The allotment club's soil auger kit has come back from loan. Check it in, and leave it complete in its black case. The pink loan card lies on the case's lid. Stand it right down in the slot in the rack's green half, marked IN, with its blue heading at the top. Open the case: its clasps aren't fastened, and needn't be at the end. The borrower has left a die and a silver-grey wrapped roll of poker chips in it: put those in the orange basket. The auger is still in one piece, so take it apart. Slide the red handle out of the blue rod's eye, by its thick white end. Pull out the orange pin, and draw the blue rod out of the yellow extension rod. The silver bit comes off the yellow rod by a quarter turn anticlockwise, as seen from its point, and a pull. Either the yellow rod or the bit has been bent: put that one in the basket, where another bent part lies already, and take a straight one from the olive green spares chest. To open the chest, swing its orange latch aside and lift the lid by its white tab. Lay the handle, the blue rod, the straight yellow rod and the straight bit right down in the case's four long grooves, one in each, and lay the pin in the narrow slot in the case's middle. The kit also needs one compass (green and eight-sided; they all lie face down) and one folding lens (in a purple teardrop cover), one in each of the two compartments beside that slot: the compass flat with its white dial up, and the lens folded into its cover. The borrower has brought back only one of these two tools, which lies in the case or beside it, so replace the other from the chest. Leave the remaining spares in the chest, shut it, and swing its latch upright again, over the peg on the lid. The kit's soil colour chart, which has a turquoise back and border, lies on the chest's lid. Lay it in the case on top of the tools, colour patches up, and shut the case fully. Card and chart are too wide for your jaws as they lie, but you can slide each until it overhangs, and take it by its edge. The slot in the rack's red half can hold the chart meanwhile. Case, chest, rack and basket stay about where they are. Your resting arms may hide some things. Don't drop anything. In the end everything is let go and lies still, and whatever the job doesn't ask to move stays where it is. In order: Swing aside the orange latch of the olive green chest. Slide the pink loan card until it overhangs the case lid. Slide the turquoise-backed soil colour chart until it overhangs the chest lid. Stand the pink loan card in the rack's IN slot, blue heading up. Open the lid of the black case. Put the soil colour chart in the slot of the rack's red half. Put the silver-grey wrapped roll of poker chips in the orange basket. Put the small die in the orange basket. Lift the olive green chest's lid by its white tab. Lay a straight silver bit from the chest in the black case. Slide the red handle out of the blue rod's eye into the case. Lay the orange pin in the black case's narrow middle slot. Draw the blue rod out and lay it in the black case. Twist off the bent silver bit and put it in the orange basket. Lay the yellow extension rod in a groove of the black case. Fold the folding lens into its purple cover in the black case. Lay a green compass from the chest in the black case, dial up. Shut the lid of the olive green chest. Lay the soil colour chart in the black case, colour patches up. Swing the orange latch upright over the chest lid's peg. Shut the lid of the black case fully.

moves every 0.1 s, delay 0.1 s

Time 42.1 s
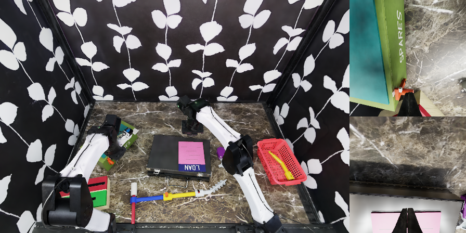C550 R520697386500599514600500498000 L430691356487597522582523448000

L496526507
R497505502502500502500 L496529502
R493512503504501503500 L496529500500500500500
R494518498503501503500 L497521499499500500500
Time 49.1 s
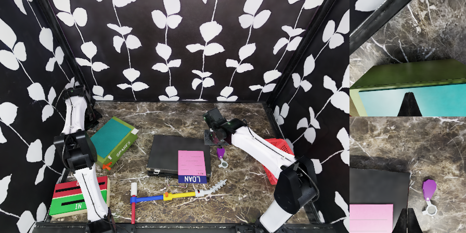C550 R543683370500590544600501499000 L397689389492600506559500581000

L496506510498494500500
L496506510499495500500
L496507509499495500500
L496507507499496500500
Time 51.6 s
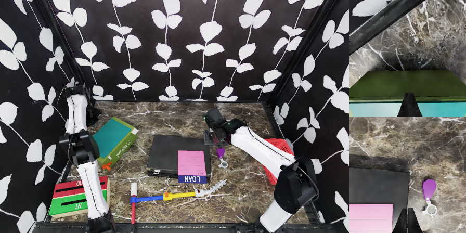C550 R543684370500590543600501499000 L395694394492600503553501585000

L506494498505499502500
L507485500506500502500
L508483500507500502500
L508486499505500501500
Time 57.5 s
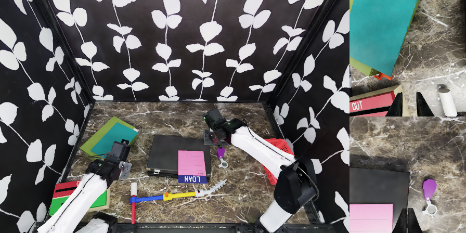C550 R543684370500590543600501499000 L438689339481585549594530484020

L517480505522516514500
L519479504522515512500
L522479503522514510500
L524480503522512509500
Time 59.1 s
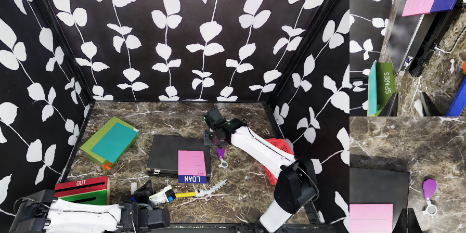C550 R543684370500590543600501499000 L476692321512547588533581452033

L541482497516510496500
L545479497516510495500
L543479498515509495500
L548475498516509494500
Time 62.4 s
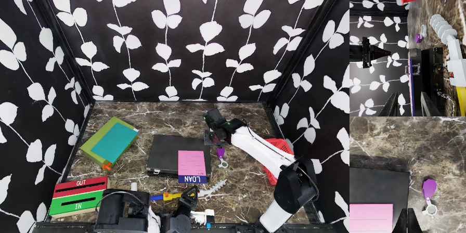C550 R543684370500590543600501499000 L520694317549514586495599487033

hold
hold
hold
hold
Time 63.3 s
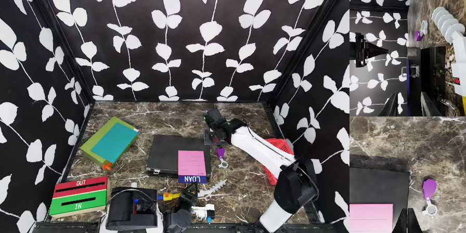C550 R543684370500590543600501499000 L522698324546513588497599487033

L514497508501504500495
L512499507501504501495
L510501507500503502500
L509503507500503502500
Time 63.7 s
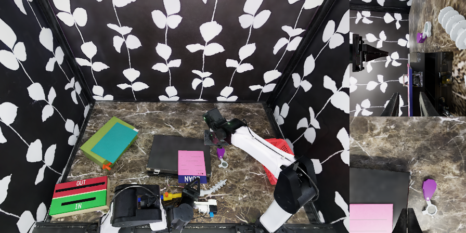C550 R543684370500590543600501499000 L524697327547512587499599487029

L509503505500503502500
L506504502500503503500
L504504500500502503500
L503501499500502503490
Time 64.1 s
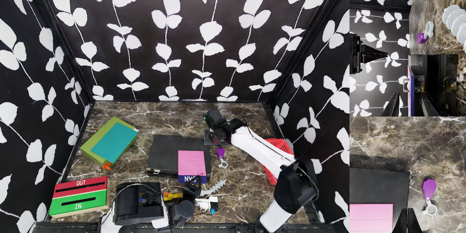C550 R543684370500590543600501499000 L525697329547512587500599487029

L503500499500502503490
L503500499500502503485
L503500499500502503490
L503498499500502503485
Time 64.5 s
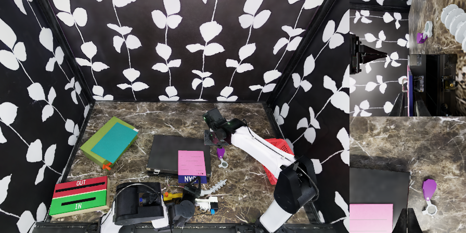C550 R543684370500590543600501499000 L525697329547512587499599487012

L503496499501502502490
L503495499
L502496499
L502496499
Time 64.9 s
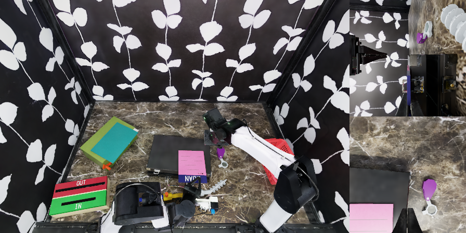C550 R543684370500590543600501499000 L526697329547513587498599487004

L502496499
L502496499
L502496499
L502496499
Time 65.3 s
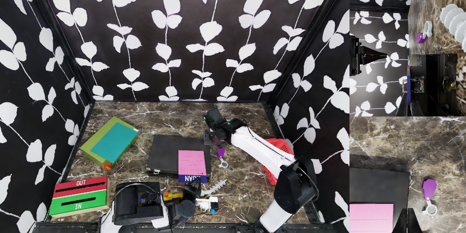C550 R543684370500590543600501499000 L526697329547513587496599487003

L502497499
L501497499
L500497500
L500498500
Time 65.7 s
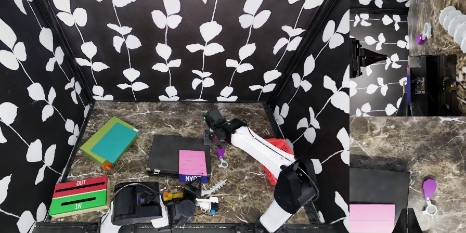C550 R543684370500590543600501499000 L526697329548513587495599487004

L500498500
L499498500
L499498500
L500498500
L500498500
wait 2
L499487498
L497476496
L491466500498498498497
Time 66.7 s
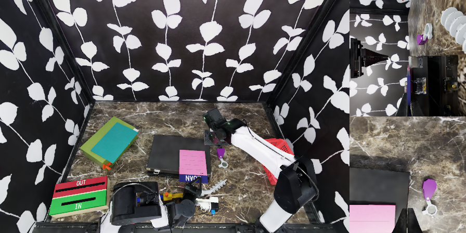C550 R543684370500590543600501499000 L526694329549513586497599487004

L483466505496495499497
L480479507495494502497
L475492514493492503497
L470501523491490503497
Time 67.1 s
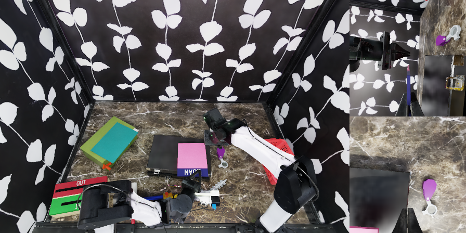C550 R543684370500590543600501499000 L524678329548509587507599487004

L466501530489488502497
L474503522491490501497
L476502520490491499497
L476500520490491498497
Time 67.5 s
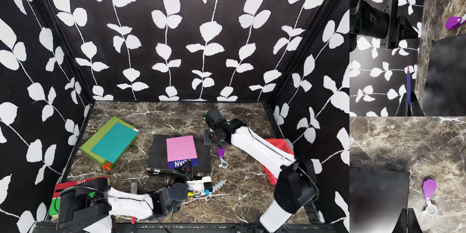C550 R543684370500590543600501499000 L514674338538514592511598481004

L470495525489489496497
L478495519492491496497
L478496517491491496497
L476499517490490496497
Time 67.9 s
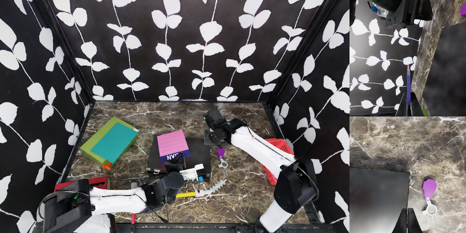C550 R543684370500590543600501499000 L505670345528519594520595475004

L470497520489488495497
L465492521490487493497
L464493520489487492497
L467497517489488493497
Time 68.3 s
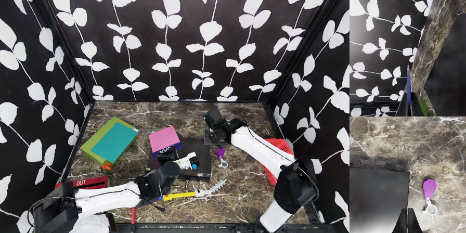C550 R543684370500590543600501499000 L495665352517524596532591472004

L466498515489487493497
L465499514489486492497
L468500512490487493497
L465498511490486492497
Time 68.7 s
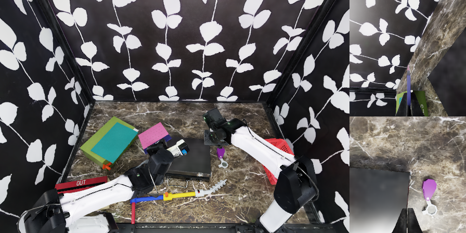C550 R543684370500590543600501499000 L485662357507529595542586471004

L463497510490485491497
L467499508491487492497
L464498506492485491497
L462499504491485490497
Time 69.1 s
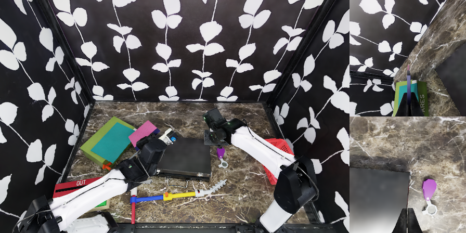C550 R543684370500590543600501499000 L473659362495536593556578473004

L468500502492487492497
L465498501493485490497
L463498499492484489497
L468500499493486491497
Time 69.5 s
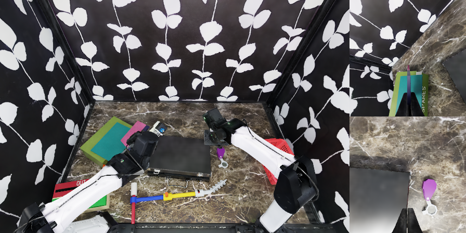C550 R543684370500590543600501499000 L462656363485541590567571479004

L465499497493484491497
L463500495493483490497
L469501496494486492497
R501498495501498498514 L466500493494484490497
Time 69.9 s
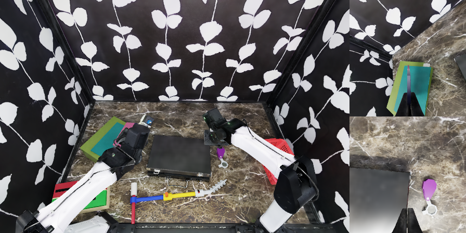C550 R543684370500590543600501499000 L451654364475546585577563489004

R502496491503496496510 L465500490494483489497
R506491482506493491517 L458499488494479487497
R509485475509490487508 L455498485495477487497
R509477472513487484508 L457500482494477486497
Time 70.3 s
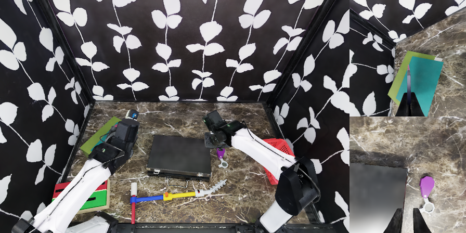C550 R544685367503590543600496502016 L441652363467551579584554500004

R511475471515485482500 L459502480494476486497
R513479472516485479505 L460503477494476486497
R513482474516486478500 L462505475495476487497
R510485478517486479500 L463507473495476487497
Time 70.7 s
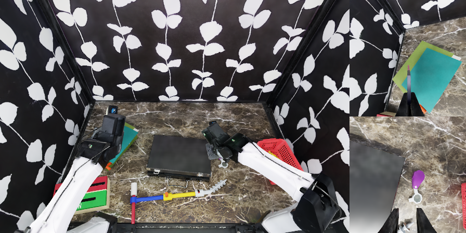C550 R546680356509584554596479517023 L428650358457557570589542521004

R508487480517486479500 L465506471495476487497
R506490484515489483513 L467505470496475487497
R503492488512491487513 L469504469497475487497
R503492489513491487510 L472506467497475487497
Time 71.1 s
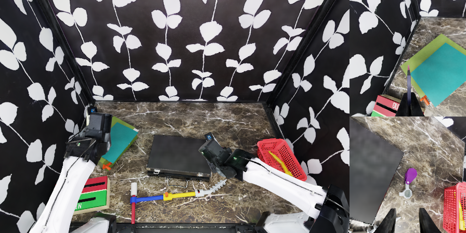C550 R547678348514575565587459528033 L416649352449564558586530542004

R503493486515489484500 L473507465496475487497
R502493483517487482500 L476508464497475487497
R502492484518487482500 L478508463497474488497
R501493486518488482505 L480509462497474488497
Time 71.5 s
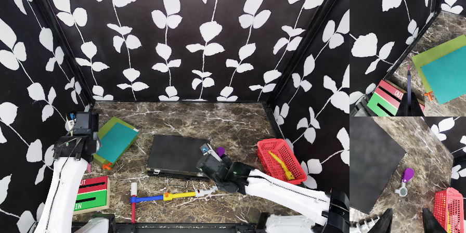C550 R546679342515566574575444535039 L407649344445570545576519563004

R501494486517488483505 L481509461498474488497
R499496487517488483509 L482509460498474488497
R499497487516488484507 L485509460498474488497
R497498487516488485509 L487510460498474489497
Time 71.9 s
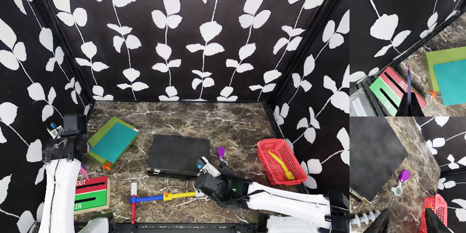C550 R545681336513554583557427538048 L400650334443575533558510581004

R496499487516488485506 L489511461498474489497
R493501488517487485500 L491513460498473489497
R490503490517487486500 L493514461498473489497
R487508492516486486500 L496515461498473489497
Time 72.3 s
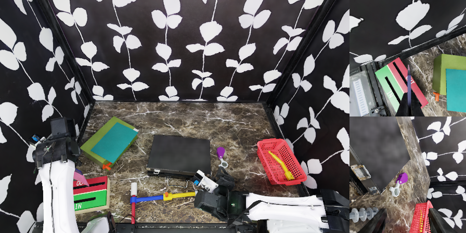C550 R542685330506541591534414537055 L395652324444580519533501594004

R484511494516486487500 L498516461498473489497
R483515496515487487500 L499518461498473489497
R483514497514488488500 L501520461498474489497
R485504499512492494500 L503519469496481491497
